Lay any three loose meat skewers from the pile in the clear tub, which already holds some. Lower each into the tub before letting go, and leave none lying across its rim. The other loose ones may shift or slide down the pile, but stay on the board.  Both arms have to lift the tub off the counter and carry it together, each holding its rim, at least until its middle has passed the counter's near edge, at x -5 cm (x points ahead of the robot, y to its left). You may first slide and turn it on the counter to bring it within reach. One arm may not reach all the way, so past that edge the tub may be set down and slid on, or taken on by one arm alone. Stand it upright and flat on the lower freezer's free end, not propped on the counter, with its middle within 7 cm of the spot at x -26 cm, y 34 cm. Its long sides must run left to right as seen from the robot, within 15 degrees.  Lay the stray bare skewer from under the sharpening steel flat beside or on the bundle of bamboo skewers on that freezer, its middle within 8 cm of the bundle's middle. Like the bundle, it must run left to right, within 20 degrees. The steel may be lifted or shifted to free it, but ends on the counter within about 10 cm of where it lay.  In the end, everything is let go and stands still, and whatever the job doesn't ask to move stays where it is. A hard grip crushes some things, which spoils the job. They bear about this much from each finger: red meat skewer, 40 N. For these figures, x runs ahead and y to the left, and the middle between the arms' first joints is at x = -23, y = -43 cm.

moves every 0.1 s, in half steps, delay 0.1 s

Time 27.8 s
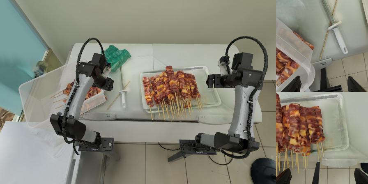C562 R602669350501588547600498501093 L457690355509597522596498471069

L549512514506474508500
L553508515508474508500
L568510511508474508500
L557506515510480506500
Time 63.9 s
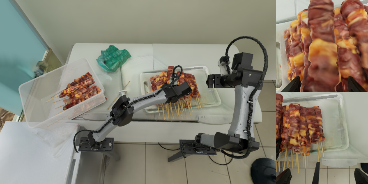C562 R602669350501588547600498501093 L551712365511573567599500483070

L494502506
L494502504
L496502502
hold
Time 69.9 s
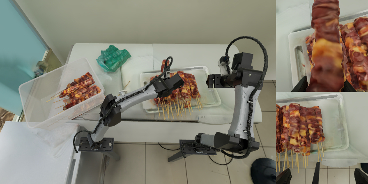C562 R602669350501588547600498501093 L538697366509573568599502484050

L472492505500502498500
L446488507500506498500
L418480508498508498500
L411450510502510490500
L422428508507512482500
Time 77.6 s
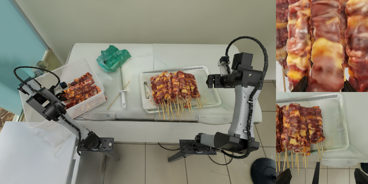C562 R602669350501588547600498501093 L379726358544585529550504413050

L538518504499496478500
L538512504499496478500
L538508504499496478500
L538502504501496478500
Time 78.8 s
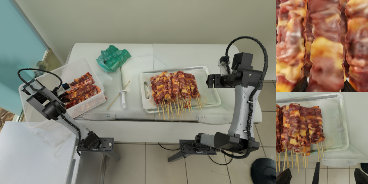C562 R602669350501588547600498501093 L383730359549582529550500414049

L508490498
L502492498
L500494500
L498494500
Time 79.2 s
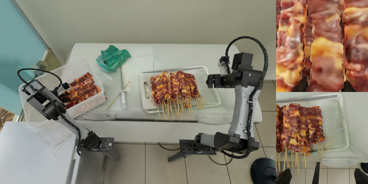C562 R602669350501588547600498501093 L384729359552580529551498414049

L498496500
L496496500
L498496500
L498496500
L498496500
L498496500
L498496500
L498496500
L498496500
L498496500
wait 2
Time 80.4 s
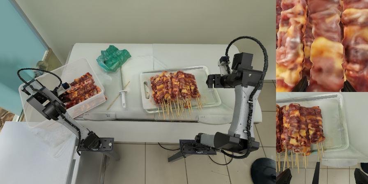C562 R602669350501588547600498501093 L384729359552580529551499414049

hold
hold
hold
R472500505500500508467 L498502500500500500514
R443502511499500516467 L498502500500500500511
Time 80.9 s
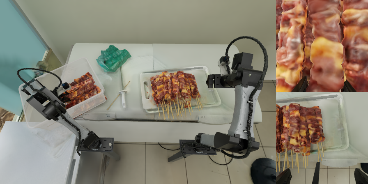C562 R602669350501588547600498501086 L384728359552580530551499414052

R419502516499502522482 L498484500500500500506
R409502518499502528500 L498468500
R409504522497506530500 L498452502
R435502519499508524500 L496456504
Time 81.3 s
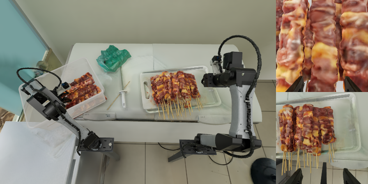C562 R590669352493588546600507503061 L385726359552580530551499414061

R433500521499508524500 L500446500498500504500
R425496523501508526500 L504440496498500506500
R409498526501506530500 L504428496496500510500
R429498523501506524500 L504442496496500510500
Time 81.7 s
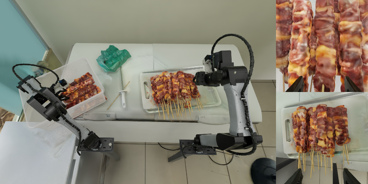C562 R579670354484588545598517502061 L384718359550581531551501414061

R431498525501508526500 L506446492493498518500
R425500525499508526500 L507450488491496524500
R409502526499506530500 L505444488491496530500
R429504523499504524500 L500458490491496526500
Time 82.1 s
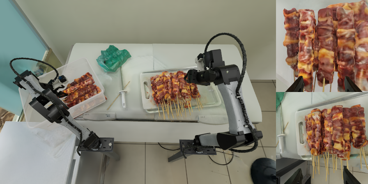C562 R567670356474585545596528501061 L386707359543584532551507414061

R429504525499506524500 L498458490491496526500
R423502526499506526500 L494456492491494530500
R405502528499504528500 L496446492490494534500
R425504523499504524500 L492454494493494530500
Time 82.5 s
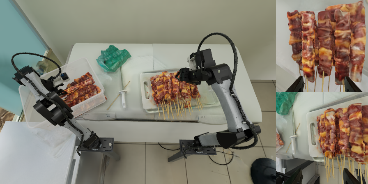C562 R556670358465582545592538500061 L389699358533589531550511414061

R427504525499504524500 L495456486493492530500
R423502524499506526500 L497466476493492528500
R405500528499504530500 L503464470493492530500
R423502524499502524500 L501474476493494524500
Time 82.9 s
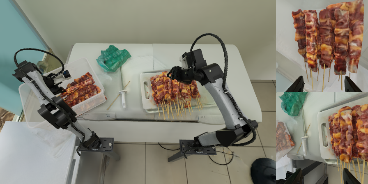C562 R544670360457579544588548499061 L391690356520593531549518415061

R423502524499504526500 L510492460493494516500
R419502522501504530500 L515512447492494508500
R403502521500502534500 L525520433492496504500
R421502520501502528500 L512510455496498506500
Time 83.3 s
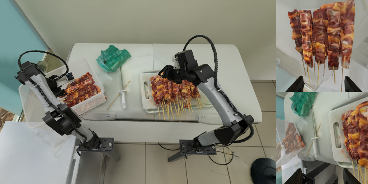C562 R533671362449574544581558498061 L397687349516594530549519415061

R421500522501504530500 L510508450498498508500
R417500520501504532500 L513516447498498506500
R405502516500502536500 L523524433
R423500516501502530500 L512514453
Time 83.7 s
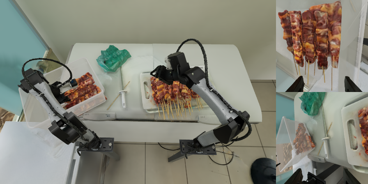C562 R521673363440567543573568496061 L403687339515594530550519416061

R423500514500502534500 L510512460
R415498514502504540500 L508516462
R413500510502502540500 L508520462
R406502506502500536500 L501512476
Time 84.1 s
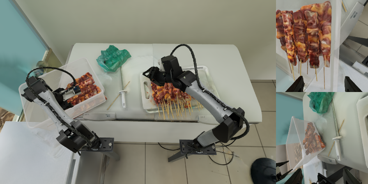C562 R511676364432559543563577494061 L408688331514594531550520416061

R404498506504502534500 L492508492
R400500503505502532500 L486510501
R428498505505504524500 L484512503
R432502507505506524500 L482510503
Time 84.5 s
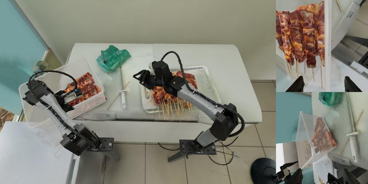C562 R496678362423550540552585494061 L410688329513594531549521416061

R430506503505508524500 L482510503
R414516494505506526500 L484510505
R430514497503504520500 L488508505
R436516495503506522500 L490504504
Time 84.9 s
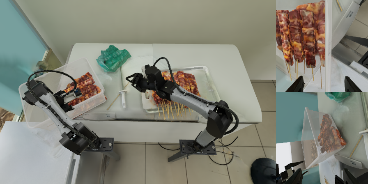C562 R485682359419543540544589494061 L409689329514594530550520416061

R436512493505508526500 L492502502
R425518484505508528500 L494502500
R437516485505506524500 L498500500
R441516483505506524500
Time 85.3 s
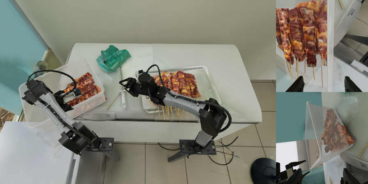C562 R475687355416536540537593493061 L408689329513595530549520415061

R449512486505508526500
R447510485505508528500
R449514482503506526500
R462508490503506520500
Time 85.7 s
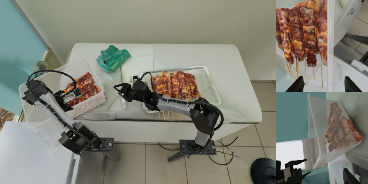C562 R467691351413529541528596493061 L407689329512595530549520415061

R472500495505508518500
R478498495505508518500
R480504493503506516500
R482510493501504512500
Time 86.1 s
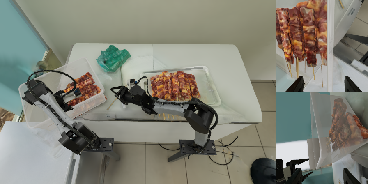C562 R463692349412522542521597493061 L407689329512595530549520415061

R484512495502504510500
R484510495502504510500
R484510493504504510500
R484512491502504508500
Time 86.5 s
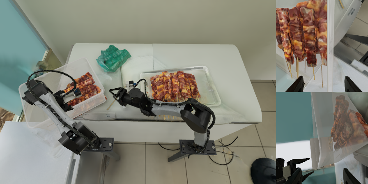C562 R461694348411519542518598493061 L407689329512595530549520415061

R490510496502504506500
R494508498502504504500
R498506502502504504500
R498506502
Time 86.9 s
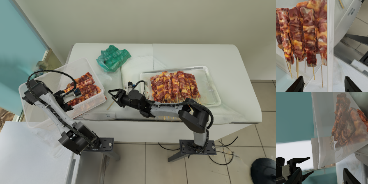C562 R459694347411517543516598493061 L407689329512595530549520415061

R498508502
R498510500
R498510500
R498506500
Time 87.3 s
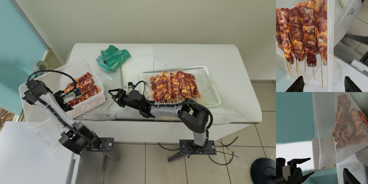C562 R459695347411516543515599493061 L407689329512595530549520415061

hold
R500496500
hold
hold
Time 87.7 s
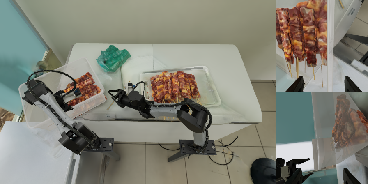C562 R459695347412516544515599493061 L407689329512595530549520415061

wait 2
R484502505 L500516498502500498500
R467502512 L500532498
R443502523 L498556500
R433496529 L496562506
R447494524 L492544510508502506500
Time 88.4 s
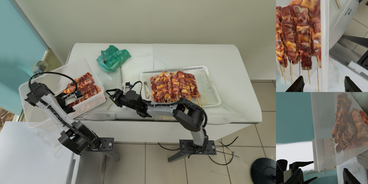C562 R454696349411515544514599494061 L409696328516595527550515415061

R463498518 L487538513510502506500
R473500515 L485532517510502508500
R475502513 L489536514508502506500
R477502513 L489530514508502506500
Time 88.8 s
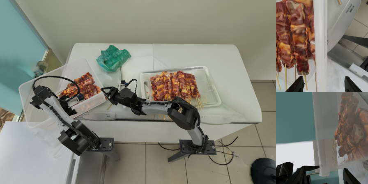C562 R447696352411514544513599494061 L408703328516595527550515415061

R484504509 L491520512508502506500
R488502507 L493514512508502506500
R494500506 L494514510508502506500
R496498504 L496516508508500504500
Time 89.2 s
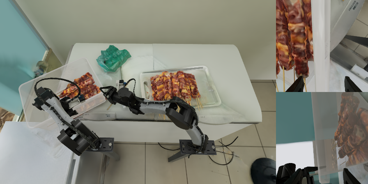C562 R446697353411515544514599494061 L407707329515595527550517415061

R496498504 L496516506506500504500
R496498504 L496516508506500504500
R496498504 L496510508506502504500
L498506508506502504500
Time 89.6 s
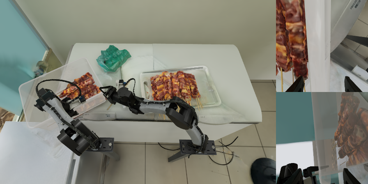C562 R445696353411515544514599494061 L407710329515595528550517415061

L498502506506502504500
L498502504506500502500
L500500504
L500500504
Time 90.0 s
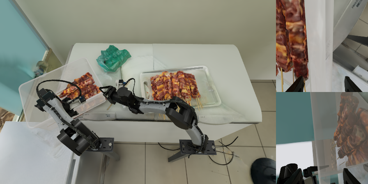C562 R445697353412517544515599493061 L407711329514595528550518415061

L502498504
hold
hold
hold
